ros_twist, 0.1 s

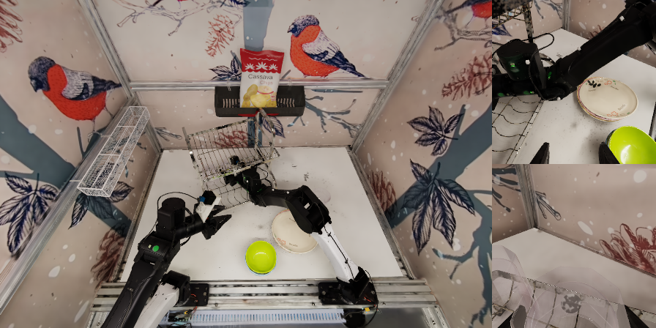R 518 150 115, 75 64 -13, 65 -76 -1, 71. L 202 136 265, 51 -79 -35, -82 -57 10, 38. Camera -111 62 898, 64 0 -77, -1 -100 -1

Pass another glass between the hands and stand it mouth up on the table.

right_twist: {linear: {x: -0.018, y: -0.018, z: 0.174}, angular: {x: 0.37, y: -0.43, z: 0.00}}
right_gripper: {position: 0.030}
left_twist: {linear: {x: 0.000, y: 0.000, z: 0.000}, angular: {x: 0.00, y: 0.00, z: 0.00}}
left_gripper: {position: 0.038}
